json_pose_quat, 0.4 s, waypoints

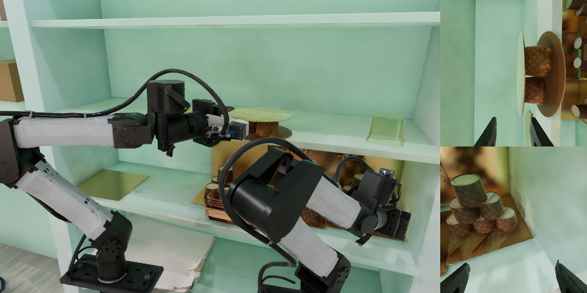R 240 -397 120, 82 -42 -39, -46 -89 1, 90. L 191 -11 368, 84 -54 -2, -2 0 -100, 33. Camera -522 -154 553, 92 21 -34, 23 -97 0
{"right": {"position": [0.240, -0.397, 0.120], "rotation": [0.133, 0.812, -0.195, 0.534], "gripper": 0.090}, "left": {"position": [0.191, -0.011, 0.368], "rotation": [0.331, -0.344, 0.626, -0.617], "gripper": 0.033}}

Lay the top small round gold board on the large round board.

{"right": {"rotation": [0.133, 0.811, -0.195, 0.535], "gripper": 0.091}, "left": {"position": [0.188, -0.017, 0.367], "rotation": [0.374, -0.367, 0.606, -0.599], "gripper": 0.034}}
